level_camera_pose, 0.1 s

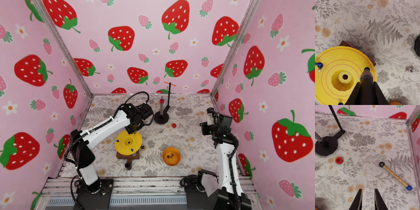R 286 690 419, -9 66 75, 99 0 11, 20. L -150 703 400, -21 94 29, 82 1 57, 22. Camera 898, -1 77 64, 100 1 0
R571672355491566575599500511020 L462676350479594529582501557022

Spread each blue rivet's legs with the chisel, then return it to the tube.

L462676350480594529582500557012
